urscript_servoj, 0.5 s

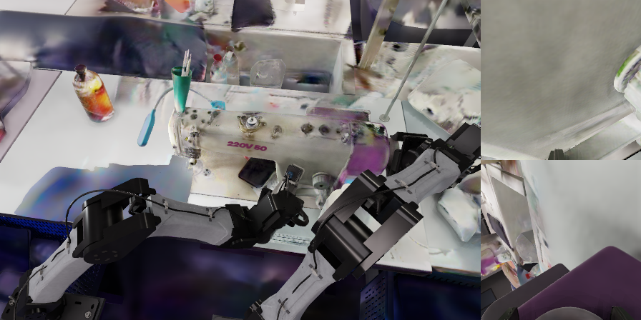R joints -45 119 100 -40 -44 52, 435 -501 155, 75 23 -62, -64 2 -77, 63. L joints -65 136 90 15 -37 -19, 344 -276 65, 83 -38 -40, -41 -91 0, 0. Camera -101 -206 809, 57 8 -82, 14 -99 0
servoj([-0.7859, 2.0813, 1.7483, -0.7059, -0.7654, 0.9120]) # right
rq_move(81) # right
servoj([-1.1358, 2.3670, 1.5784, 0.2609, -0.6455, -0.3277]) # left
rq_move(255) # left

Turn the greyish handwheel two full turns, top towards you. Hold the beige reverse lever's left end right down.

servoj([-0.8360, 2.0023, 1.2467, 0.2792, -1.0251, 1.2474]) # right
rq_move(115) # right
servoj([-1.1339, 2.3712, 1.5737, 0.2572, -0.6280, -0.3311]) # left
